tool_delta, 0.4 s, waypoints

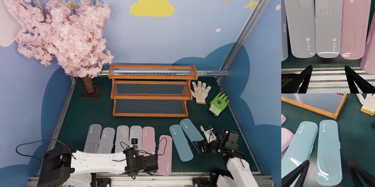R 359 824 337, -28 72 63, 92 1 40, 93. L -18 818 208, 2 94 33, 100 -1 -1, 80. Camera 877, 1 78 63, 100 -2 0

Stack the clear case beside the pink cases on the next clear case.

R479501523499502499500 L496497540500501502501
